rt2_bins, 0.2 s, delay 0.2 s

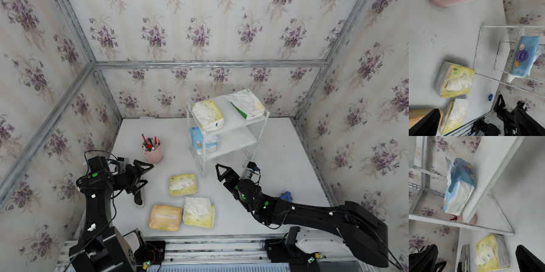R 262 -38 173, 86 45 -26, 0 -49 -87, 92. L 253 281 172, 54 -64 -55, 35 -42 84, 86. Camera -126 58 874, 64 -2 -77, -2 -100 1

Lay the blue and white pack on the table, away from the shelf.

0 133 130 128 133 132 124 3 128 128 128 128 128 128 20
